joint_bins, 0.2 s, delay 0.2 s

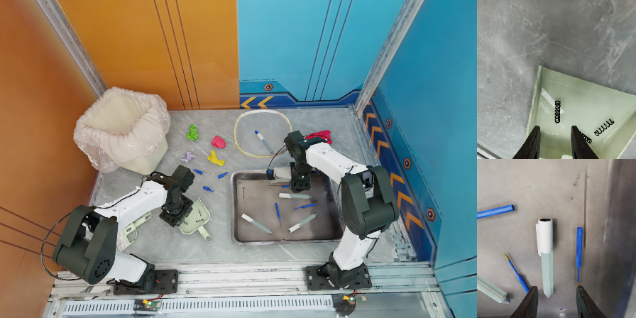R joints 17 102 70 -58 0 -67, 303 -209 66, 1 0 -100, 99 -10 1, 37. L joints -26 85 46 -52 0 -81, 201 208 44, -1 1 -100, 82 -57 -1, 30. Camera -120 -8 912, 55 1 -84, -2 -100 -2

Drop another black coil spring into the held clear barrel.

128 128 128 128 129 128 104 128 128 128 128 128 128 84
